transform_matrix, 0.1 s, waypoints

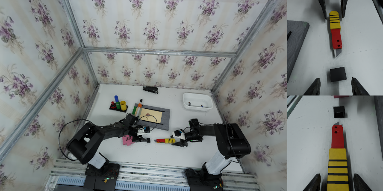R 213 -138 21, -7 83 -56, 100 8 0, 49. L 207 56 57, 0 -77 -64, -100 0 0, 49. Camera -127 58 889, 65 4 -76, 7 -100 1
right matrix: -0.048 0.996 -0.070 0.213 0.557 0.085 0.826 -0.138 0.829 0.000 -0.559 0.021; gripper: 0.049
left matrix: 0.000 -1.000 0.000 0.207 -0.640 0.000 -0.768 0.056 0.768 0.000 -0.640 0.057; gripper: 0.049

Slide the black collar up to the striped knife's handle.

right matrix: -0.038 0.997 -0.064 0.214 0.558 0.075 0.827 -0.137 0.829 -0.004 -0.559 0.016; gripper: 0.050
left matrix: 0.003 -1.000 -0.001 0.207 -0.637 -0.001 -0.770 0.056 0.770 0.004 -0.637 0.057
